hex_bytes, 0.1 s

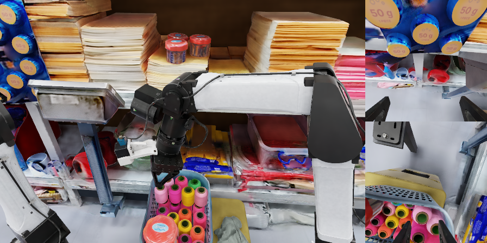R -67 407 386, -29 96 -5, -17 0 99, 38. L -556 265 550, 8 56 83, 100 -6 -6, 95. Camera 305, -1 53 85, 100 2 0

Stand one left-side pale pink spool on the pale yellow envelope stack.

8057FE80280080080097A800800800800800800000
